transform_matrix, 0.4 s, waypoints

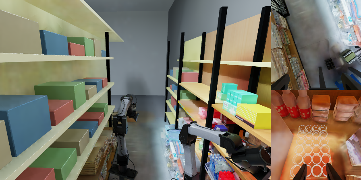R -89 -561 48, 34 -76 -55, -91 -41 1, 36. L 270 278 43, 47 1 -88, 0 -100 -1, 92. Camera -841 -213 574, 91 37 -21, 38 -93 0
right matrix: 0.228 -0.913 0.339 -0.089 -0.499 -0.409 -0.764 -0.561 0.836 0.005 -0.549 0.048; gripper: 0.036
left matrix: 0.884 0.002 0.467 0.270 -0.005 -1.000 0.013 0.278 0.467 -0.013 -0.884 0.043; gripper: 0.092

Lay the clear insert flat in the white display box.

right matrix: 0.223 -0.914 0.338 -0.084 -0.531 -0.405 -0.745 -0.575 0.818 -0.013 -0.576 0.028; gripper: 0.035
